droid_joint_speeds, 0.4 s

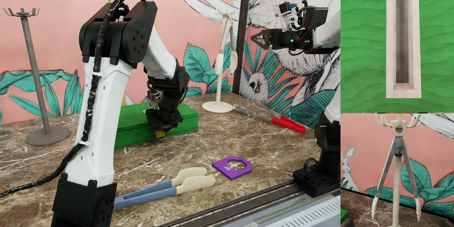R joints -30 78 48 32 -49 0, 406 -388 320, 95 32 0, 32 -95 0, 79. L joints -45 117 79 -29 -23 -43, 369 26 39, 51 3 -86, 5 -100 0, 30. Camera -320 291 410, 84 -37 -38, -40 -91 0

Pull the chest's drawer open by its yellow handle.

[0.00, 0.00, 0.00, 0.00, 0.00, 0.00, 0.16, -0.23, -0.22, -0.31, -0.02, -0.10, -0.26, 1.00]
